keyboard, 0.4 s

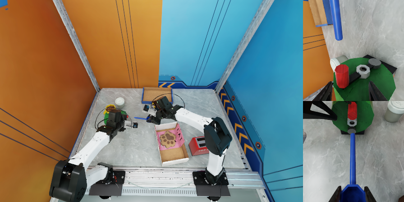R -24 743 454, -72 68 14, 19 0 98, 32. L -190 742 453, 13 67 73, -13 74 -66, 52. Camera 882, 0 77 64, 100 0 0

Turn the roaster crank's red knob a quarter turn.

R> x32 L> d2 f7 w9 x1
